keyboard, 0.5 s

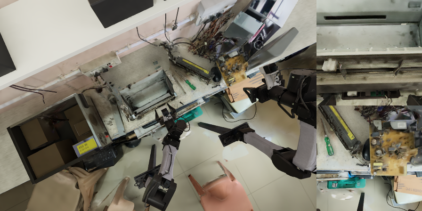R 435 633 122, -20 86 47, 91 -2 42, 92. L 24 866 25, -40 42 82, 90 0 44, 79. Camera 959, 0 100 5, 100 0 0

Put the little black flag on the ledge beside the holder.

L> d26 s26 k1 e15 j1
